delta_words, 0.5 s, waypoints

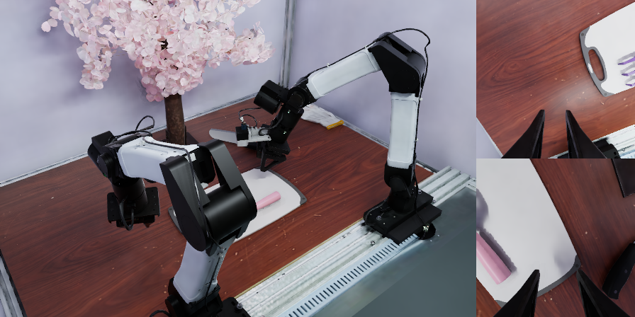R 68 720 991, -40 92 1, -16 -8 98, 52. L -216 669 690, -5 95 32, 98 -1 19, 31. Camera 788, 0 58 81, 100 0 0

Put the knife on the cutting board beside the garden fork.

R right 4 down 2 away 154 tipnear 2 cw 33 tipleft 19 open 1 L up 1 away 1 tipaway 0 open 1
